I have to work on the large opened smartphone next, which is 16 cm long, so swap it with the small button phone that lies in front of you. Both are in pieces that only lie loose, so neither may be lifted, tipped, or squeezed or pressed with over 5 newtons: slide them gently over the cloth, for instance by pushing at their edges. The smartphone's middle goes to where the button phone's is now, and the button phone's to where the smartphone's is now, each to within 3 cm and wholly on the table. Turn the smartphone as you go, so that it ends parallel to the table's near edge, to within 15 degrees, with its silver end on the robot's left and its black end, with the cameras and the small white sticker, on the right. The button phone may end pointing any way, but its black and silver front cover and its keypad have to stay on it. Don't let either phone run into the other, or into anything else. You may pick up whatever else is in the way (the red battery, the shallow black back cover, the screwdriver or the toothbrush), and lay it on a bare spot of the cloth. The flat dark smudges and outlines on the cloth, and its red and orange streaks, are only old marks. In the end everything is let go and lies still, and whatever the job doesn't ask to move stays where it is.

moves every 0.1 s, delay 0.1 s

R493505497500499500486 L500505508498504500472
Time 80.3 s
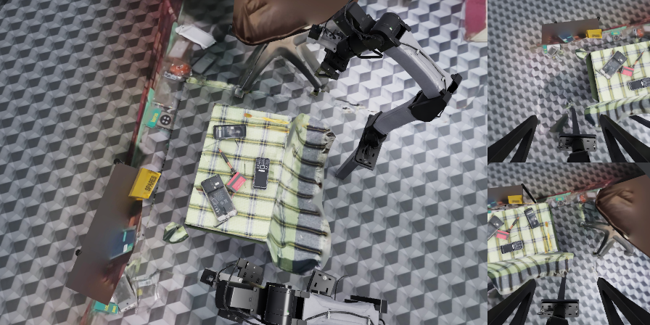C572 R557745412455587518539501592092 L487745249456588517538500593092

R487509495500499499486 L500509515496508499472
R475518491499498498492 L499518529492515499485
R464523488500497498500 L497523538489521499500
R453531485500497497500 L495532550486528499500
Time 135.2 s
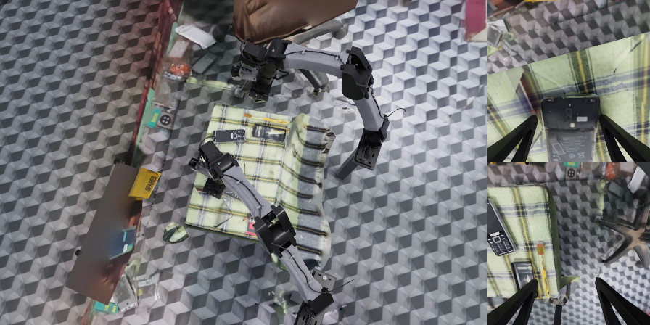C572 R510797416482598505524500597086 L473819337484598507542500591092

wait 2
L510499512505503496500
L520499524509505493500
L519499523508505494500
L520498527509511494500
L519497528510516495500
L522497532510521496500
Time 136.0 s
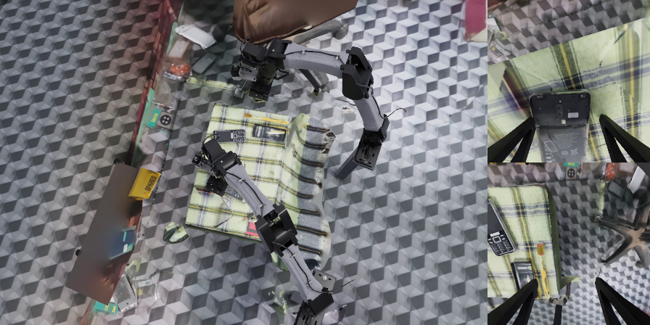C572 R510797416482598505524500597086 L477819340487599510546497589092

L525497536511525497500
L528497540511527498500
L529497539511528498500
L530498536510528498500
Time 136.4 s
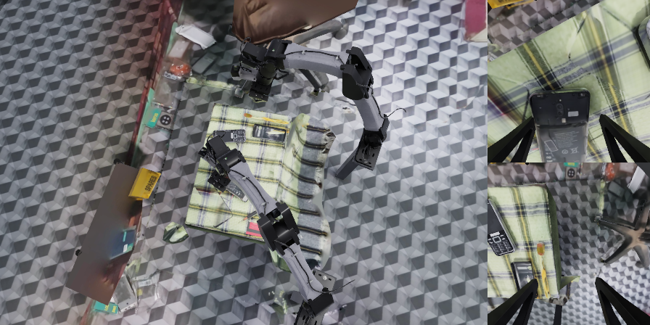C572 R510797416482598505524500597086 L481818345490598515562494579092

L528498532509528498500
L528499528508527498500
L529500525507527498500
L531500521506527497500
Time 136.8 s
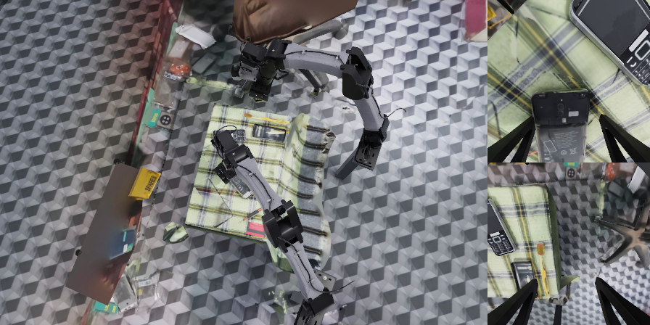C572 R510797416482598505524500597086 L489818352494598521578491562092

L533501517504527497500
L535502512503527496500
L536503508501527495500
L537503505501527494500
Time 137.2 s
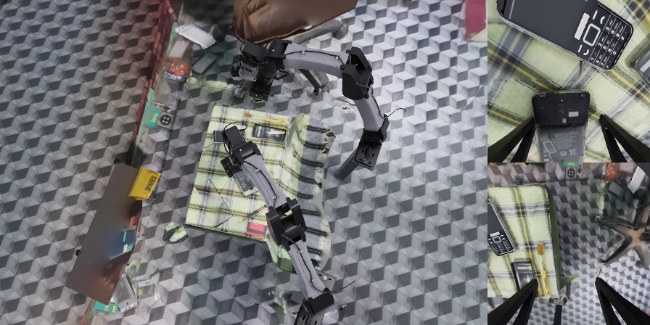C572 R510797416482598505524500597086 L496818356499597523590491542092

L540503505500528493500
L540502503500528494500
L541502501499527493500
L542502499499527493500
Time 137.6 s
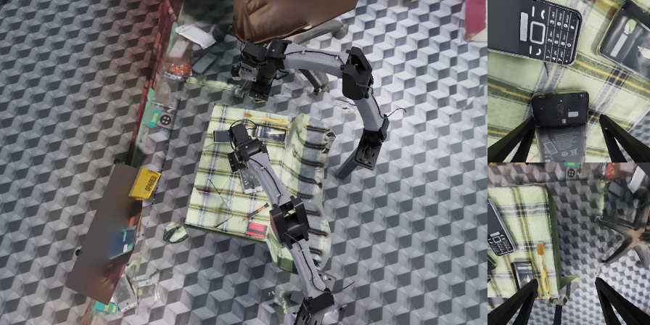C572 R510797416482598505524500597086 L502818358504597523597491523092

L542502497498527493500
L542502494497527492500
L543502492496527492500
L541501490496526492500
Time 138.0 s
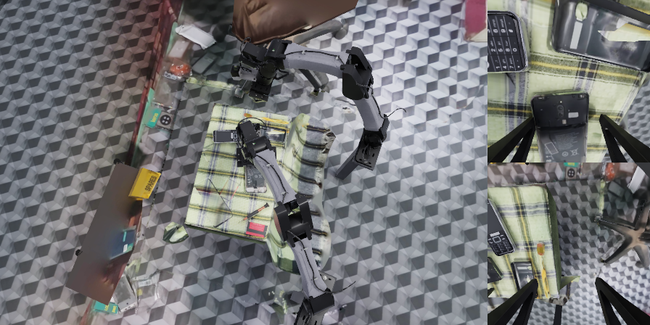C572 R510797416482598505524500597086 L510818358509598520600492498092

L541501490496525492500
L534501491496519492500
L528500492497513492500
L521499494498508492500
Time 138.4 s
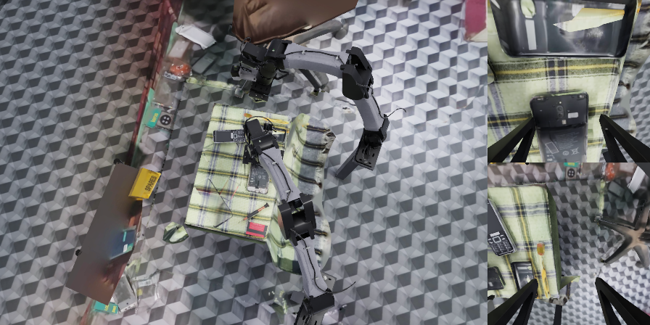C572 R510797416482598505524500597086 L516818357511598517598492481092

L514499495499505494500
L510499496499504494500
L507499497499503495500
L504499497500503496500
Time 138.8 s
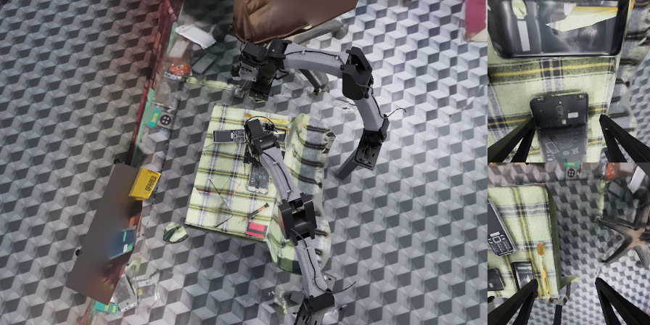C572 R510797416482598505524500597086 L517818357512598516597492478092

L501499498500502497500
L499499499501502497500
L499499500501501498500
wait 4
L483495496500497503500
L468491492499492507500
L468479492501492508500
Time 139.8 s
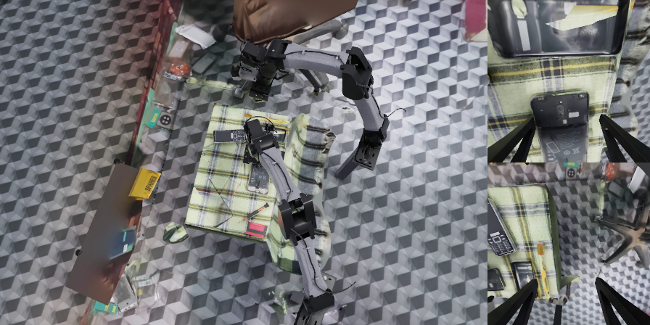C572 R510797416482598505524500597086 L516818357512598516597492478092

L473468494502492508500
R499501498 L484454497505495508500
R497502497 L490439498507496508500
R494505489 L490436492507495507500
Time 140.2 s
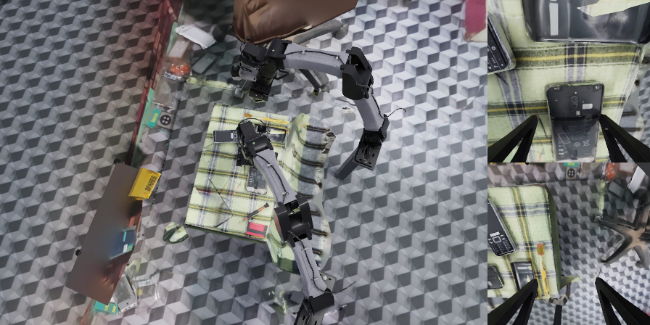C572 R510797416482598505524500597086 L510817355507599515598495482092

R491508483500500498500 L488436487507494505500
R487510476501498498500 L484439470505490504500
R485512472501497497500 L482447452503487502500
R482509469503496498500 L483457434501484502500
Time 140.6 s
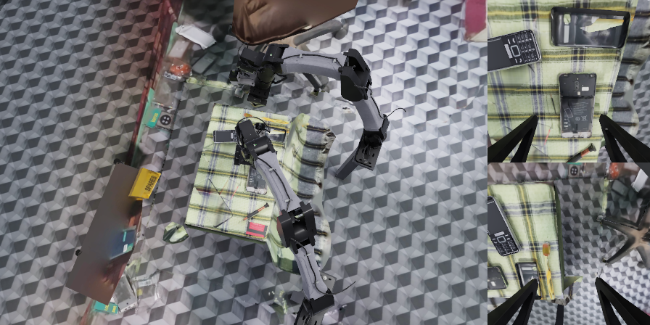C572 R509800411483599504522500598086 L507804351504598520599499486092

R479505469503496499500 L483461430503482503500
R474503463504495500500 L484464431505481504500
R472502458503494500500 L482466435507480506500
R476505454502492499500 L481469436507480507500
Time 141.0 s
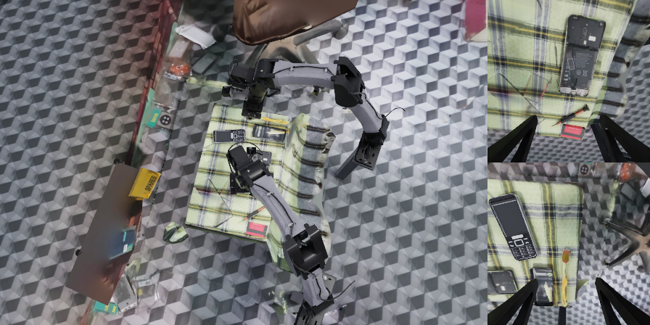C572 R502803399485599504515499599086 L504797325505599515600495503092

R479506453502491498500 L481471435507480507500
R484511459502489495500 L481472434506480507500
R486514465503487492500 L482473432506481506500
R491519475503486490500 L483474431505481506500
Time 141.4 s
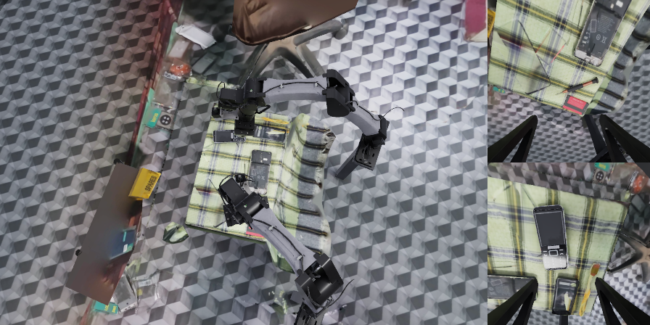C572 R495806384486599502503498600086 L499792302500598518597496523092

R497521482502486489500 L486476430505482505500
R502519490502487489500 L490478432504484504500
R502516495502488491500 L494480434504487503500
R502504500500492495500 L499483446503491502500
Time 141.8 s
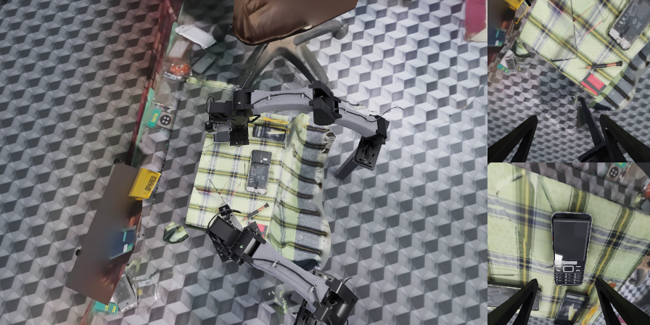C572 R492812379493600501493498600086 L492787282492598520590499543092

R503494503498496498500 L504486457503494501500
R502491503 L508490477
R500491501 L511492490
R499491500 L512493498502502501500
